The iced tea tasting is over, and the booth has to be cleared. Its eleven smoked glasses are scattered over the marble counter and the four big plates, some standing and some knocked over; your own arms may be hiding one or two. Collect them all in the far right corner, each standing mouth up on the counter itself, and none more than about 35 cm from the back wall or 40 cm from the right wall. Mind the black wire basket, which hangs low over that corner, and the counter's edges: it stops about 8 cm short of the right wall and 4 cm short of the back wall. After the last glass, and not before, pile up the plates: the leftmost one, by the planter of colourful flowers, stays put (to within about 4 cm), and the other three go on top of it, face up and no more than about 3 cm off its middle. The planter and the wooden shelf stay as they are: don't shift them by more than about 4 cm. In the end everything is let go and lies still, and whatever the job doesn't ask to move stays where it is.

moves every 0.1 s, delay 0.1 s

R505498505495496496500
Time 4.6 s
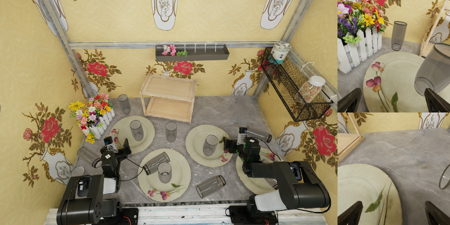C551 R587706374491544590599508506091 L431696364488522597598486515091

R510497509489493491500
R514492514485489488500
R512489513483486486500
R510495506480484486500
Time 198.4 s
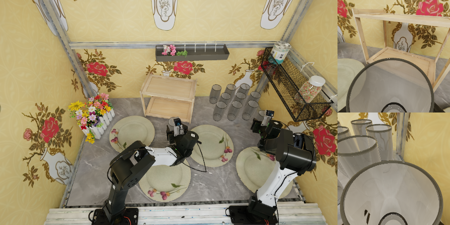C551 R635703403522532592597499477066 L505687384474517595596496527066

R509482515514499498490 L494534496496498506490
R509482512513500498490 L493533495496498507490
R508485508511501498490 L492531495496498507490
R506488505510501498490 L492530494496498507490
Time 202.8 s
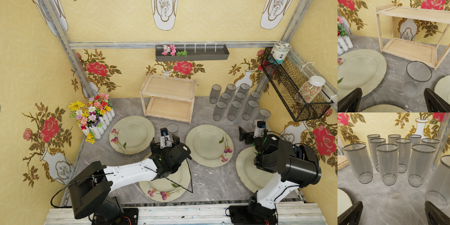C551 R605696386483519597599501517090 L489677359482534592598498520089

R449502491497478499500 L470496489487509505500
R449503490497477500500 L469497488487510505500
R452502490497478500500 L470500488487509506500
R451502489497477500500 L470498487488509505500
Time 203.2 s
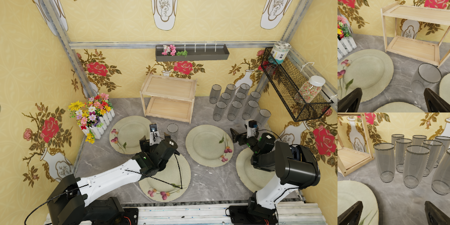C551 R592697384465520591593502536090 L479671358486540591599498516089

R449499489498476499500 L471498486487510505500
R453498491499478499500 L473500487488510505500
R452495492500477499500 L473496486489510504500
R451494492501477500500 L474494485489511503500
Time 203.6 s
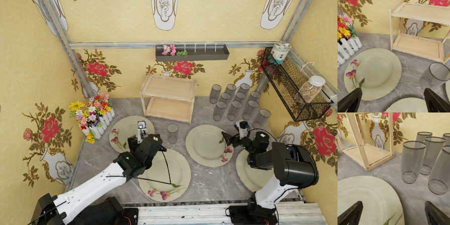C551 R579697382448522583585503553090 L469667355490546588599499512089

R459495492500480500500 L480496487490510503500
R457497490500479500500 L480491486491510502500
R456499489499478500500 L480489484491511501500
R456499490499479500500 L479490485492510501500
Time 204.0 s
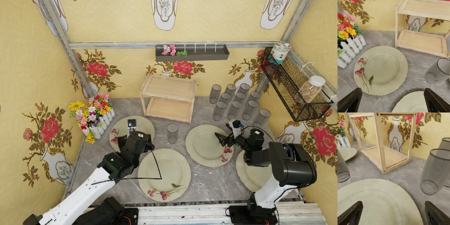C551 R567695381434520572574501567090 L460664352493552585600500509089

R453501488498477500500 L479487482493511500500
R453504487498477500500 L480487481493512501500
R457505487497479500500 L483490482493511501500
R456505486498478500500 L484488480493511501500
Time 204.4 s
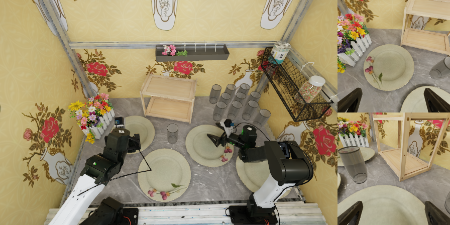C551 R554694379421519558559501581090 L449658349494555583600499507089

R454504486498478500500 L484488478493511500500
R457504487498479500500 L486489479494511500500
R456504486498480500500 L486487477495511500500
R457505487498481500500 L489487476495512500500
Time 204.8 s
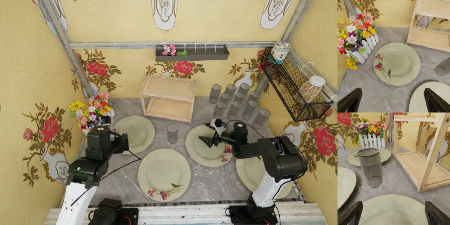C551 R542693377412518543544500590090 L440653344495559581600499507089

R457505488498481499500 L489487477496511500500
R464506489497484499500 L496489480497512500500
R471506491497488499500 L502492482498512499500
R476508493497491499500 L505493485498511499500
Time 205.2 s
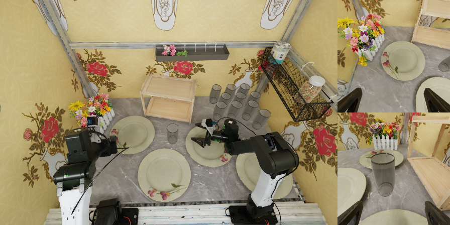C551 R530693375407517531531499595090 L432648338495560580600500507089

R478509494497493499500 L505493487499510499500
R480508496497494499500 L505493490499509499500
R483506497497496499500 L505495492499509499500
R485506499497497499500 L506496494499508499500
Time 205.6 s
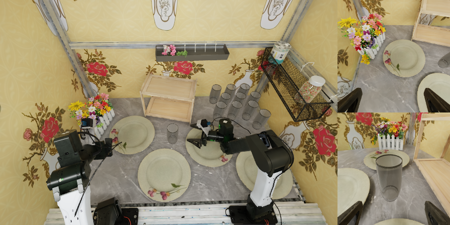C551 R525694374405518526527499596090 L430645335496561579600501505089

R487506499497497499500 L506496494500508499500
R487506499497497499500 L506495494500507499500
R487506499497497500500 L505494494501506499500
R489505498497498500500 L507495496501507498500
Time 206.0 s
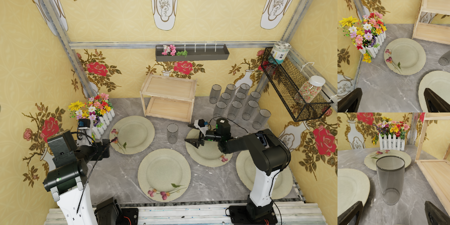C551 R522695375405518525525499597090 L428644333496562578600501504089

R492505498497498500500 L509497497501507498500
R494503499 L510498499501507498500
R495502499 L510498499501506498500
R495503499 L509497500502505498500
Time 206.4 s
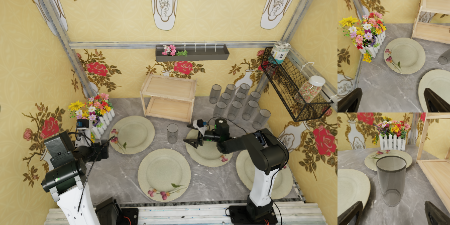C551 R521695375405518525525500597090 L428644333497562578600501503089

R495503498 L509497500502505498500
R496503498 L507497500501504499500
R497503497 L505498499501503499500
R498502498 L503498499
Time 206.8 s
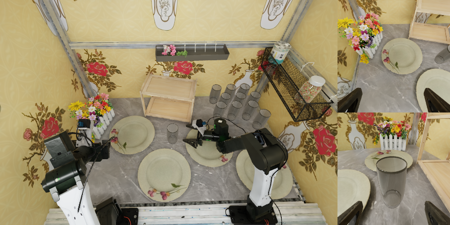C551 R520695375405518524524500597090 L430644333501561579600500499089

R499502498
R500502499
hold
hold
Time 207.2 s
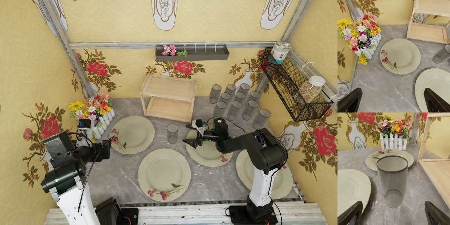C551 R520696374405519523524502597090 L431644333502561579600499498089

hold
hold
hold
R486502503
R472504507
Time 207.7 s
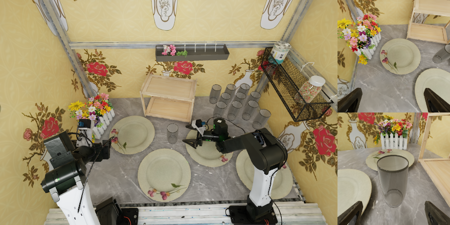C551 R519696374404519523523502597090 L431644333502561579600499498089

R464505510
R470504510
R478502512502504500500
R483501512502505500500
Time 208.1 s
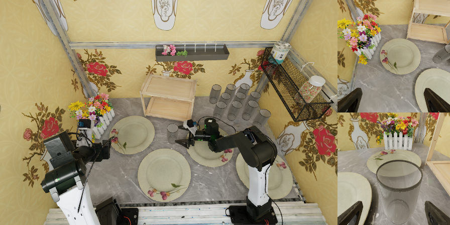C551 R508699375404519519520503598090 L431644333502561579600499498089

R485500512502504500500
R486500509502504500500
R489499509502504500500
R491501508502504500500
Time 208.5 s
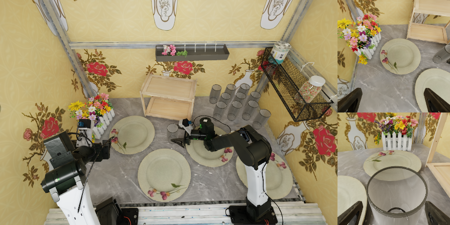C551 R503699377404519520521503598090 L431644333502561579600499498089

R492501507501503500500
R492501507501503500500
R492500507501503500500
R494500506501503500500
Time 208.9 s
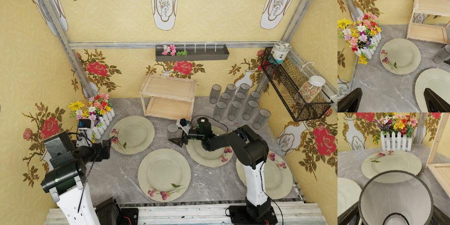C551 R500700378404519520521502598090 L431644333502561579600499498089

R496501505
R499501504
R500501504
R500500504
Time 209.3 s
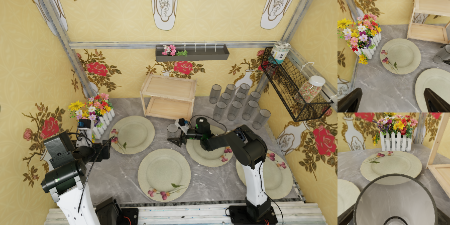C551 R500700378404519521522502598090 L431644333502561579600499498089

R500500504
R500500503
R500499502
hold
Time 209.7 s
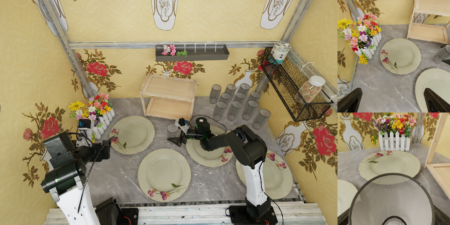C551 R500700379405520523524502597090 L431644333502561579600499498089

hold
hold
hold
hold
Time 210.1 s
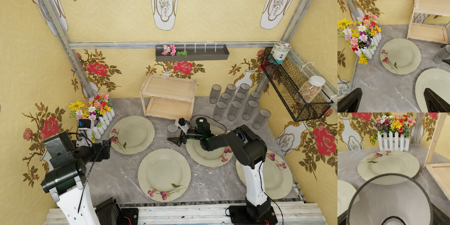C551 R500700379405520523524502597090 L431644333502561579600499498089

hold
hold
hold
R500500499500499500460
R500500500500500500460
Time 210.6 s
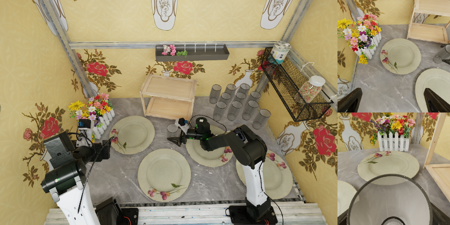C551 R500700379405519523524502597072 L431644333502561579600499498089

R500499500500500500460
R500499500500500500460
R500499500500500500460
R500499500500500500460
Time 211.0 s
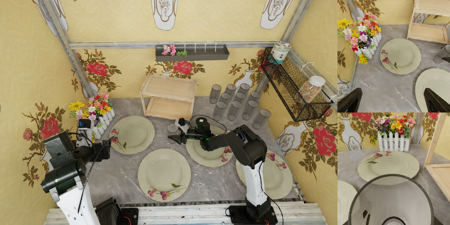C551 R500700379405519523524502597064 L431644333502561579600499498089

R500485500
R500470500
R500471500
R500472499
R499473501504500503490
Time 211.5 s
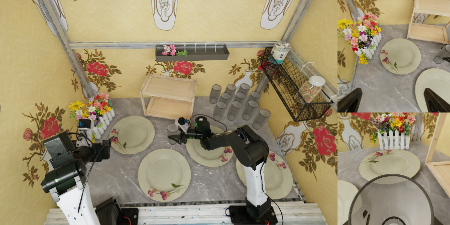C551 R500700379405523522524506597064 L431644333502561579600499498089

R498473502506500503490
R498472502506499504490
R498472502506500504490
R498473502506500504490
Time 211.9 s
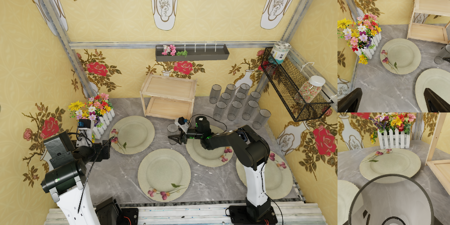C551 R500698379405523522524506597064 L431644333502561579600499498089

R498478502505499503490
R499487502504499502490
R499496501
R501502499
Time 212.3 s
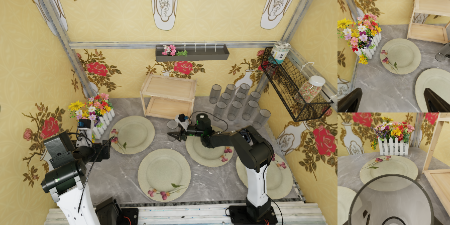C551 R499692380405519523524502597064 L431644333502561579600499498089

R501503499
R501503499
R501503499
R501503499
R501503499
R501504499
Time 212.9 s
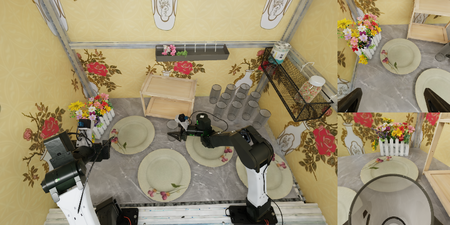C551 R499692379404519522523502597064 L431644333502561579600499498089

R501504499
R500504499
R500504499
R501505499
R514498504498505499490
R527491509498510499490
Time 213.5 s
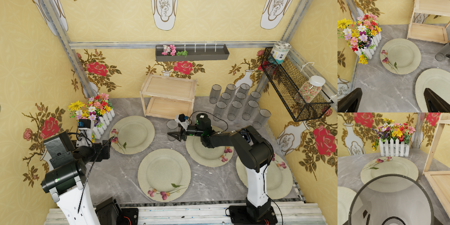C551 R499692379404519522523502597064 L431644333502561579600499498089

R537483513497514500490
R543475518499518500490
R545474520499519501490
R544481517497518500490
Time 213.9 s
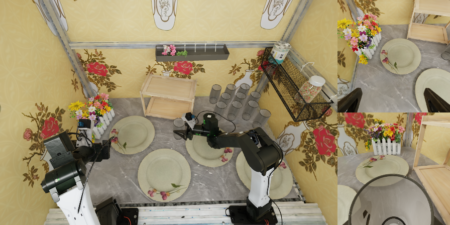C551 R511687383408519535536501593064 L431644333502561579600499498089

R545490516495518499490
R546496516494519499490
R547497515494519499490
R548498514494519500490
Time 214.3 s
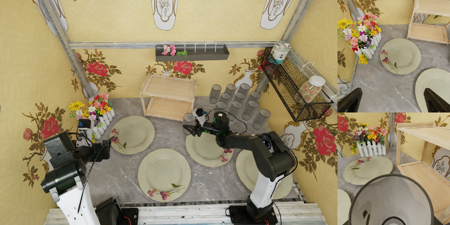C551 R525684387415520549551502586064 L431644333502561579600499498089

R549497514495519500490
R549497513495519500490
R548497512495519500490
R548498511495520500490
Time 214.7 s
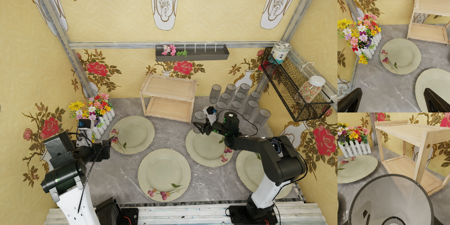C551 R540684391425522563565504576064 L431644333502561579600499498089

R549499511496520500490
R550500510496520500490
R551501510497520500490
R551501509497520501490
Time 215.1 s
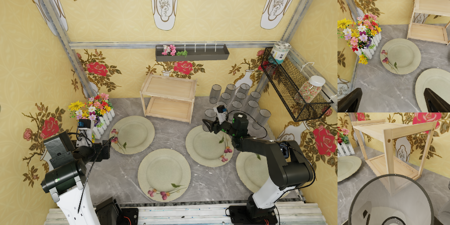C551 R555684394438524575577504563064 L431644333502561579600499498089

R550500508498519501490
R550499508499519501490
R550497508500519501490
R550496508501519501490
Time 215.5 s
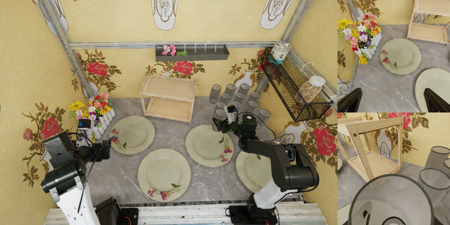C551 R570686396452526584587505549064 L431644333502561579600499498089

R551495508502519500490
R551494508503519500490
R551493508503518500490
R551494508504518500490
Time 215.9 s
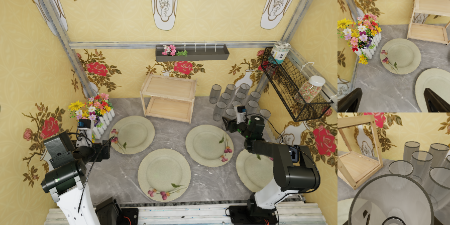C551 R585686398467527591594504533064 L431644333502561579600499498089

R551496508504518500490
R551501510504517500490
R550507512503517500490
R546510512502515500490
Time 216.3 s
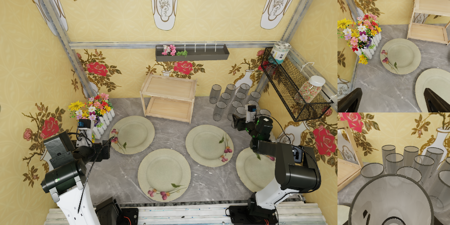C551 R600686400481524595598501519064 L431644333502561579600499498089

R540510516503514500490
R534505520505512499490
R525498519506509499490
R519500516506508500490
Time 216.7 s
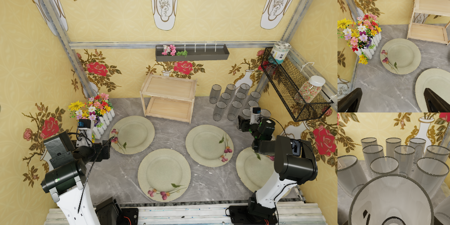C551 R609693403491526596600501509064 L431644333502561579600499498089

R515501513506506500490
R513505513505506500490
R512506512504505501490
R512501511504505501490
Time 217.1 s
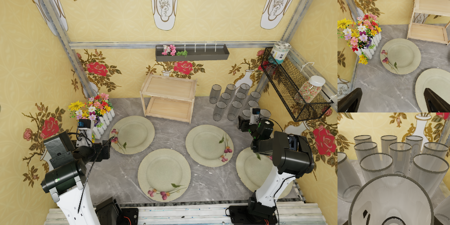C551 R610697404493525597600500507064 L431644333502561579600499498089

R510498509505504500490
R510497508505504500490
R510500507504504500490
R509503506503504501490
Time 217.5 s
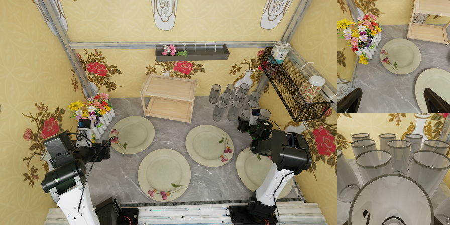C551 R610699405493523597600500507064 L431644333502561579600499498089

R509503506503504501490
R509501505503504501490
R509499505502504501490
R508500504502504501490
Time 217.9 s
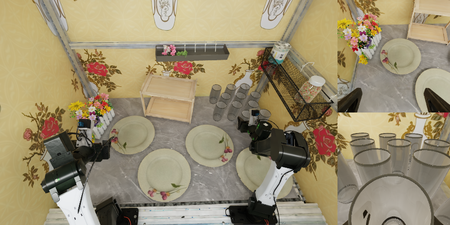C551 R610700406493522597600500507064 L431644333502561579600499498089

R508500504501504501490
R508500504501504501490
R507500504501504501490
R506500503
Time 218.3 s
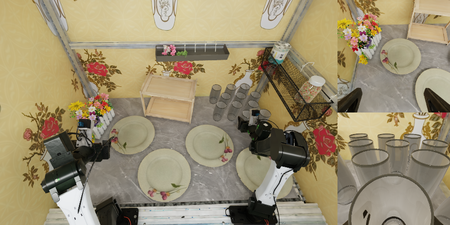C551 R612700406495521598600500505064 L431644333502561579600499498089

R504500502
R502500501
hold
hold
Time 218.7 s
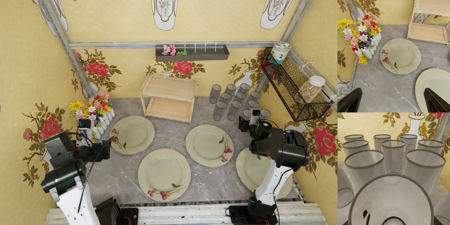C551 R613700407497520598600501503064 L431644333502561579600499498089

hold
hold
R499500500500499500519
R499500500500499500519
R499500500500499500518
